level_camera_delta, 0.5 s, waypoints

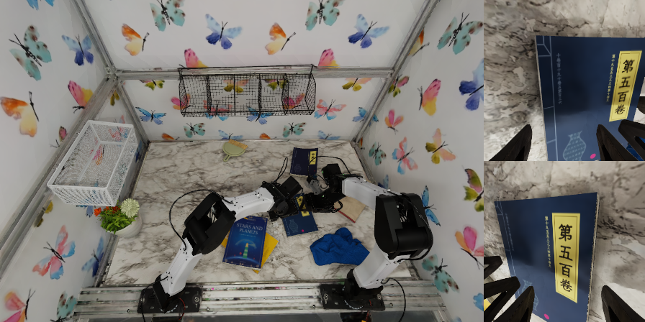R 272 838 438, -39 92 8, 91 38 13, 66. L 176 841 423, 34 92 21, 92 -38 14, 66. Camera 878, 0 77 64, 100 0 0

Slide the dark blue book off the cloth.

R496511503501500500499 L506508503501499499501
